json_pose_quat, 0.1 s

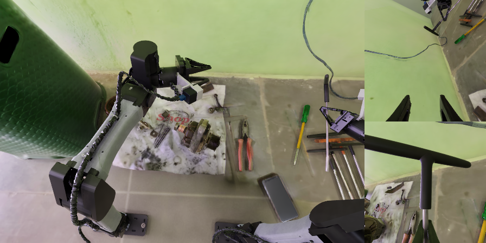R 429 -450 228, 78 44 -46, 19 -85 -49, 5. L 469 -39 326, 26 -96 -12, -40 0 -91, 39. Camera 148 2 756, 35 4 -93, 8 -100 -1
{"right": {"position": [0.429, -0.450, 0.228], "rotation": [0.272, -0.853, 0.032, -0.445], "gripper": 0.005}, "left": {"position": [0.469, -0.039, 0.326], "rotation": [0.045, 0.244, -0.706, 0.663], "gripper": 0.039}}

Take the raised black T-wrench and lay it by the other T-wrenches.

{"right": {"position": [0.408, -0.521, 0.203], "rotation": [0.169, -0.874, -0.007, -0.455], "gripper": 0.000}, "left": {"position": [0.473, -0.011, 0.325], "rotation": [0.059, 0.350, -0.684, 0.637], "gripper": 0.040}}
